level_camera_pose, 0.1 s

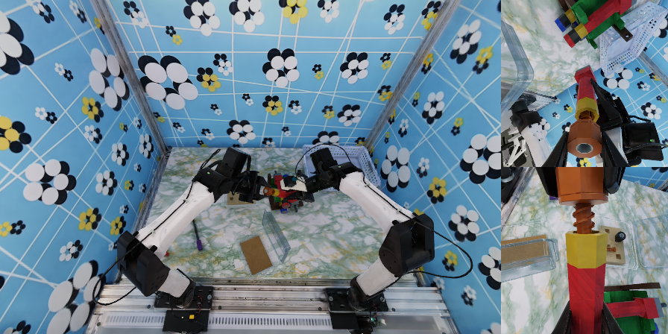R 135 685 431, -75 66 5, -11 -19 97, 26. L 54 620 405, 75 63 20, 19 -49 85, 28. Camera 896, 0 77 64, 100 0 0
R534671358425566505489481597026 L514655351575563520519451585028

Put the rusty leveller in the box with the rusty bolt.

R534671358425566504489481597000 L511654351574564522517451586000
